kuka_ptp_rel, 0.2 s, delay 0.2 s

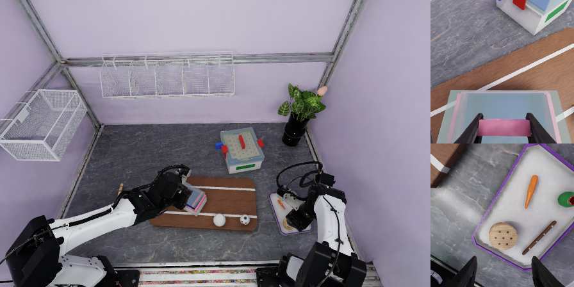R joints -25 68 45 -62 -10 -66, 186 -359 71, 15 13 -98, 65 -76 0, 60. L joints -46 80 47 -12 -13 -10, 287 53 115, 62 -35 -70, -51 -86 -2, 46. Camera -118 -63 881, 64 -1 -77, -2 -100 -1

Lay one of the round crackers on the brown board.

R: PTP_REL {A1 0.24, A2 0.63, A3 -2.47, A4 3.05, A5 -0.23, A6 0.26}
R: GRIP(53.2)
L: PTP_REL {A1 0.02, A2 0.25, A3 -0.91, A4 1.45, A5 0.13, A6 -0.18}
L: GRIP(0.7)
